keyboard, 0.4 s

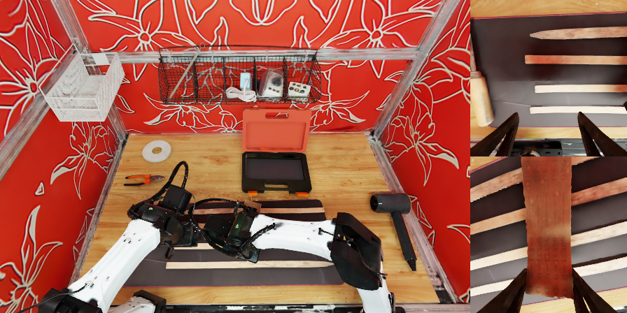R 14 819 316, 3 96 27, 96 5 -29, 58. L -178 775 330, 0 97 23, 100 0 1, 84. Camera 875, -1 76 65, 100 1 0

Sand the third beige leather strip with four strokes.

R> x15
